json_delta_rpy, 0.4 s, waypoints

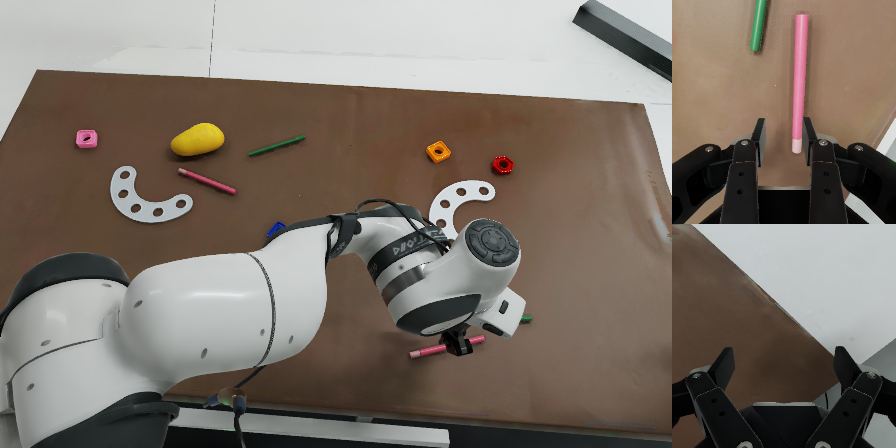R 328 -752 157, 0 1 -100, -72 -69 0, 87. L 282 -191 65, -2 -2 -100, -96 -29 3, 34. Camera 14 -5 929, 48 2 -87, 6 -100 1

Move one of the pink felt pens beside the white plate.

{"right": {"position": {"x": 0.1, "y": 0.0, "z": 0.0}, "rotation": {"roll": 0.0, "pitch": 0.0, "yaw": -0.1}}, "left": {"position": {"x": -6.8, "y": -17.8, "z": -10.0}, "rotation": {"roll": 1.3, "pitch": -1.1, "yaw": -0.1}, "grip": 0.38}}
